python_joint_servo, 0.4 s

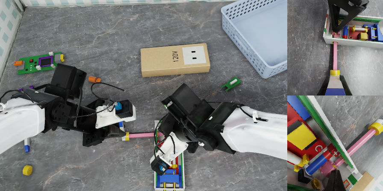R joints 50 102 55 -14 -5 -99, 248 13 36, 24 42 -87, 43 76 48, 0. L joints -16 84 41 -31 35 63, 238 137 73, 8 -62 -78, -99 -13 0, 16. Camera -1 5 713, 47 11 -88, 6 -99 -9
right.servo_j([0.881, 1.788, 0.961, -0.239, -0.091, -1.735])
right.gripper.move(0.000)
left.servo_j([-0.282, 1.458, 0.723, -0.539, 0.615, 1.099])
left.gripper.move(0.016)

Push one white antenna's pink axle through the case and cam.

right.servo_j([0.882, 1.801, 0.961, -0.240, -0.105, -1.744])
left.servo_j([-0.313, 1.469, 0.739, -0.529, 0.600, 1.074])
left.gripper.move(0.009)
